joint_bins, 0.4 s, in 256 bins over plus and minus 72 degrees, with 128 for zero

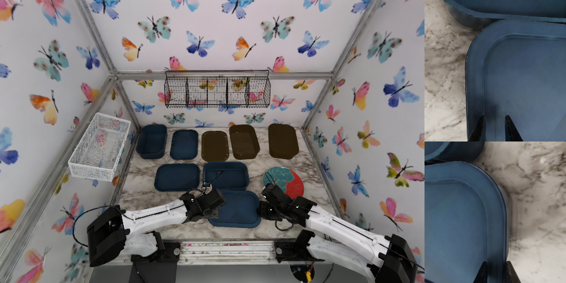R joints 45 54 31 -42 -1 52, 148 -151 80, 27 31 -91, -7 -94 -34, 19. L joints -63 74 43 -35 -9 -60, 158 67 87, 33 -27 -90, -6 -96 27, 19. Camera -122 67 906, 64 0 -77, -1 -100 0

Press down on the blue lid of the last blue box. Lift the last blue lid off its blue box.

137 137 146 111 137 134 0 128 128 128 128 128 128 56
